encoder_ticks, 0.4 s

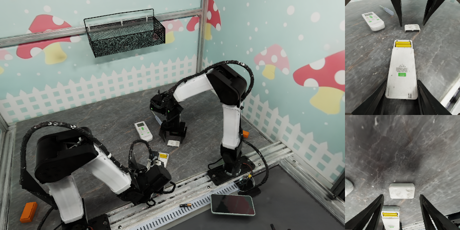R joints 33 98 60 -52 0 68, 237 -150 32, -1 0 -100, -58 -82 1, 71. L joints -92 94 27 16 -42 -39, 104 -7 13, 66 -47 -59, -59 -80 -2, 54. Camera -416 156 759, 71 -33 -63, -43 -90 -1
2420,3160,2731,1452,2043,2823,71,1002,3123,2352,2226,1575,1600,54

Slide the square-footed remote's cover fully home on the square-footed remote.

2420,3160,2731,1453,2043,2823,72,1004,3119,2352,2229,1577,1602,14
